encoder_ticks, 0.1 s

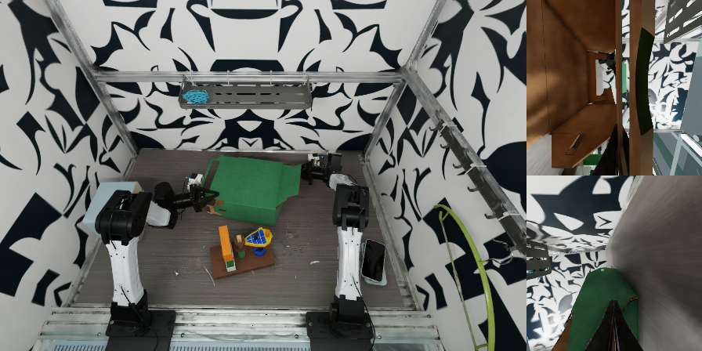R joints -6 154 115 0 -70 56, 598 -203 58, 35 91 -21, -13 -18 -98, 0. L joints -5 126 52 74 72 -90, 412 113 126, 23 -97 0, 1 0 100, 2. Camera -114 -63 914, 62 0 -78, 1 -100 1
1984,3799,3353,2050,1246,2682,0,1996,3482,2643,2891,2872,1021,2

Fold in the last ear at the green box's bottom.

1976,3768,3311,2089,1222,2679,0,1993,3483,2646,2886,2883,1018,0
